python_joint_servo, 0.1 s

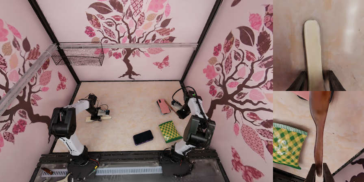R joints -20 90 67 -66 0 -54, 256 -400 103, 1 0 -100, 56 -83 1, 11. L joints -2 103 61 -46 13 87, 306 251 16, 1 -22 -98, -100 0 -1, 39. Camera -127 -41 893, 64 -2 -77, -3 -100 0
right.servo_j([-0.357, 1.575, 1.174, -1.157, -0.006, -0.949])
right.gripper.move(0.011)
left.servo_j([-0.042, 1.806, 1.060, -0.799, 0.231, 1.515])
left.gripper.move(0.039)

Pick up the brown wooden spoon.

right.servo_j([-0.245, 1.606, 1.198, -1.166, -0.002, -0.906])
right.gripper.move(0.000)
left.servo_j([-0.032, 1.813, 1.042, -0.796, 0.257, 1.534])
left.gripper.move(0.018)
